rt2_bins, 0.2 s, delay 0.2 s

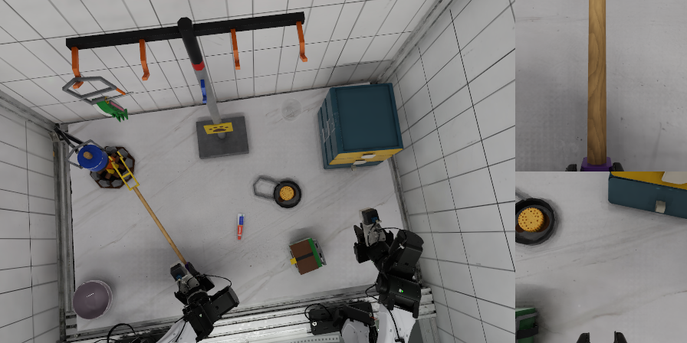R 268 -363 192, 63 12 -77, 18 -98 -1, 17. L 222 148 74, 72 30 -62, 40 -92 2, 20. Camera 283 -74 1164, 19 -3 -98, -14 -99 0

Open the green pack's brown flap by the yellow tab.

0 128 128 128 128 128 128 209 128 134 128 130 129 129 230
